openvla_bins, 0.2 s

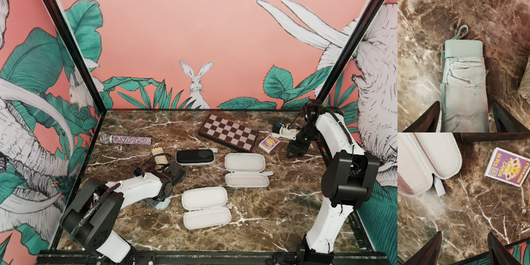R 378 75 917, -14 56 82, 51 -67 54, 60. L -187 247 912, -38 30 87, 63 -61 48, 68. Camera 895, 0 -63 -78

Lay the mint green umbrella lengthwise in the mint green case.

128 128 128 128 128 128 163 128 128 128 128 128 128 189
